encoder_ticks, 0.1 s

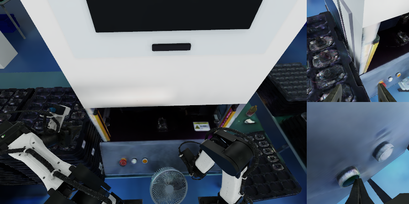R joints 35 110 18 14 34 65, 227 -189 139, 47 -36 -80, -57 -82 4, 0. L joints 57 85 85 -79 54 76, 265 386 500, 74 -36 -57, -43 -90 2, 48. Camera -65 72 1045, 63 -1 -77, -3 -100 -1
2445,3298,2258,2208,2438,2783,0,2694,3020,3020,1145,2667,2912,48

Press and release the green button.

2445,3318,2277,2220,2423,2780,0,2694,3020,3020,1145,2667,2912,48
